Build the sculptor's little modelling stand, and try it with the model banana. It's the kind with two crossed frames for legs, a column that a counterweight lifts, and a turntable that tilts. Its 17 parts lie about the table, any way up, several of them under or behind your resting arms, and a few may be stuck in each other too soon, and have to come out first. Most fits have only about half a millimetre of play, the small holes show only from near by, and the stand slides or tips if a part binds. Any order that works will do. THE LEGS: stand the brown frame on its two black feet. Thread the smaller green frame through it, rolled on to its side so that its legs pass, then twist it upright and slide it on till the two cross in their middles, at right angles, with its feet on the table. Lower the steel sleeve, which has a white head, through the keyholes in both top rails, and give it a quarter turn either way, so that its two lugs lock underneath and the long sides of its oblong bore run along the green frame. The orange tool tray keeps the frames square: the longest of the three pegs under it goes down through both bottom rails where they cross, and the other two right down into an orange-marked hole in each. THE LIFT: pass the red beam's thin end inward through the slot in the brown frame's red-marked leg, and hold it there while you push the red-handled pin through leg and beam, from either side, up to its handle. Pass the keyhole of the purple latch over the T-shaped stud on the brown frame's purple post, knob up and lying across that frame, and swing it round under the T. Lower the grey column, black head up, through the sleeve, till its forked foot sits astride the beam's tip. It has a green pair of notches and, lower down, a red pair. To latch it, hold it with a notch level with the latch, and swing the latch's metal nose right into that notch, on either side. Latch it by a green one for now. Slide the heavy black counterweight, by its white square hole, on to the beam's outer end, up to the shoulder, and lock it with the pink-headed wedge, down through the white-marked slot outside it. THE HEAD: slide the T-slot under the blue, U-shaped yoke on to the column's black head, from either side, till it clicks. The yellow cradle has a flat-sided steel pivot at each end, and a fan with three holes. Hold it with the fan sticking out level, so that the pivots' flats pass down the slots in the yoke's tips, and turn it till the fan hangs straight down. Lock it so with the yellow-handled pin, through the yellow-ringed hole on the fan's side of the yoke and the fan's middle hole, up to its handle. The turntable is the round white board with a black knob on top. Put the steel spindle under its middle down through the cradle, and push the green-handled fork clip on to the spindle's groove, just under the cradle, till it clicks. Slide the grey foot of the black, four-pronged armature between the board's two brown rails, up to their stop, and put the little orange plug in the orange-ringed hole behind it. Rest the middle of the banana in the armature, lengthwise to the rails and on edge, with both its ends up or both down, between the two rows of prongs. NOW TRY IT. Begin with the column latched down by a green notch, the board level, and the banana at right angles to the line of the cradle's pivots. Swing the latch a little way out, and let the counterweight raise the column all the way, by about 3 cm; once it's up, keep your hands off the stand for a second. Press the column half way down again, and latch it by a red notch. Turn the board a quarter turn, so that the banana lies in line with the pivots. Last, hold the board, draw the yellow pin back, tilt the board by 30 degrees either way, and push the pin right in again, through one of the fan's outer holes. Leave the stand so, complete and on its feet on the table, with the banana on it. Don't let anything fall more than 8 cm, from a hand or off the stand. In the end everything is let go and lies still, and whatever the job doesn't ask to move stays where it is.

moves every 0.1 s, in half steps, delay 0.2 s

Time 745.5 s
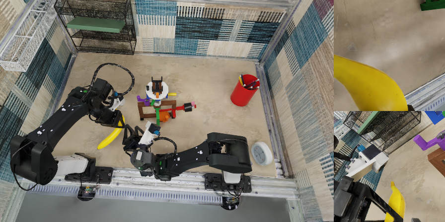C560 R468686337461508592563575520045 L455703345541591500588460473028

R479522464496502522500 L515464531493460487490
R492512477497502514500 L513462535495458486490
R503506490498504506500 L513460537495454486490
R505508492 L511464533497464488490
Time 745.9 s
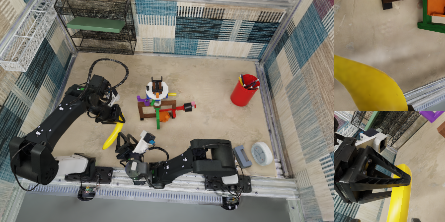C560 R462689331459504591551584519045 L456700348545589504589455496028

R503512492 L511462535499464488490
R503514492 L511462533499466488490
R503514492 L511462533499466488490
R501514492 L510466529501474490490
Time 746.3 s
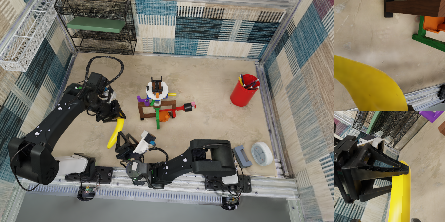C560 R462688331460503592548586518045 L456697351547588508587452514028

R502512494 L508468527501476492490
R502510498 L508466527501476492490
R502506500 L508464529503474490490
R502504500 L509466531503472490490
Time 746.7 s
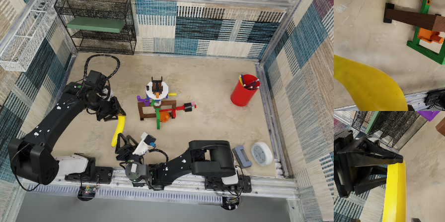C560 R462689330460503592549585518045 L457695353548587511583451526028

R502504500 L508468529503476492490
R502504500 L506470526506482494490
R502504500 L506472522508490495490
L506476520508494497490
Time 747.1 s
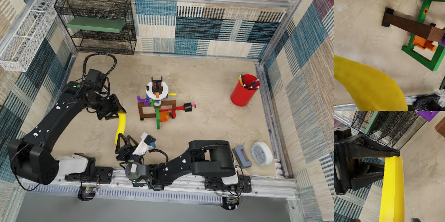C560 R462689330461503592549585518045 L457693354549586514579450536028

L503478518510494497490
L503478518510496497490
L503482514508496497490
L503486510506498500490
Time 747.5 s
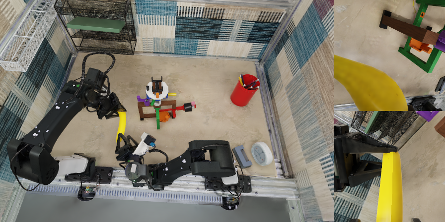C560 R462689330461503592550585518045 L458692355549586516577449538028

L500492506
hold
hold
hold
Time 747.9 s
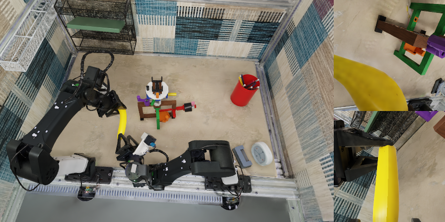C560 R462690330461504592550585518045 L458690357550585519576447538028

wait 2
R493498519498498502500
R491498533
R487496541
R485494543496496502500
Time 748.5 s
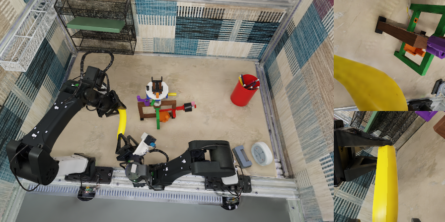C560 R462690330460504592550584518045 L458690357549585519576447538028

R481492536496496504500
R478490528496494506500
R480486524499496508500
R482488524498496506500
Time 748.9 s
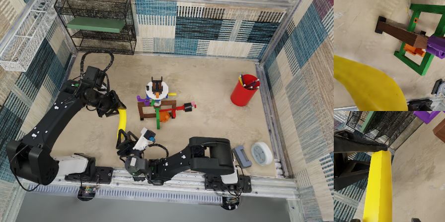C560 R462691336460506592552584518045 L458690357549585519576447538028

R482490524498498506500
R480492526
R482492522
R487494517
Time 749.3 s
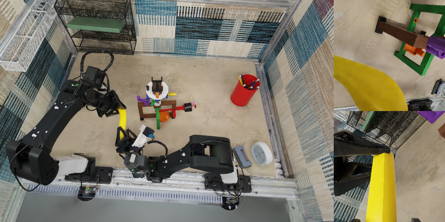C560 R460690338459506591551584518045 L458690357549585519576447538028

R489492513
R491492511
R491492511
R491492511
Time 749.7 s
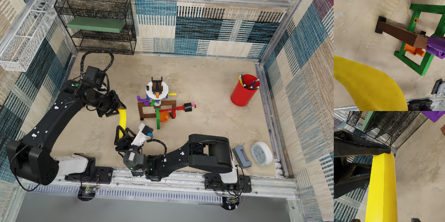C560 R459691339459506591551584518045 L458690357549585519576447538028

R493492511
R496496506
hold
hold
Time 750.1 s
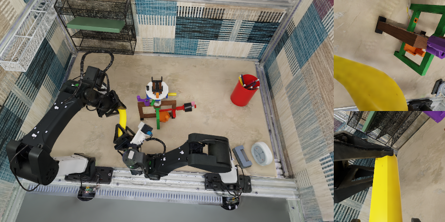C560 R459690340459505591549585518045 L458690357549585519576447538028

hold
R500500500500500500460
R500500500500500500460
R500498500500500500474
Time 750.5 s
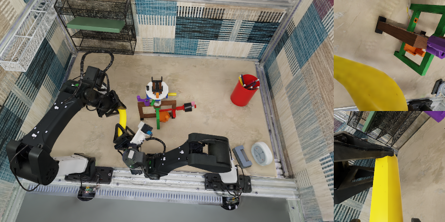C560 R458690341458505591549585518035 L458690357549585519576447538028

R500498500500500500475
R500498500500500500476
R500498500500500500476
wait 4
L500500500500500500514
L500500500500500500513
L500500500500500500511
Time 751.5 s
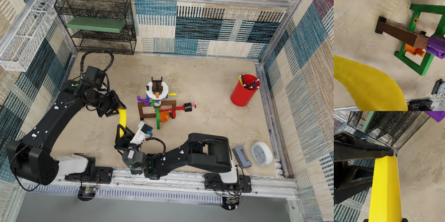C560 R458690341458505591549585517024 L458690357549585519576447538028

hold
L500498500
L500498500
L494490498
L488482495
L475456490
L463434487
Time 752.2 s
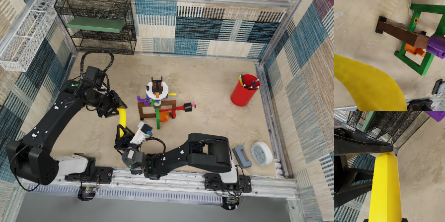C560 R458690341458506591550585517024 L458690357549585519576448538039

L469446486
L484472481
L496498478494506500500
L499502486494504500500
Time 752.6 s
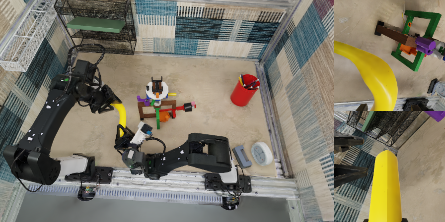C560 R458690341458506591550585517024 L453681357549584522575446538039

L499500492
L500500496
hold
hold
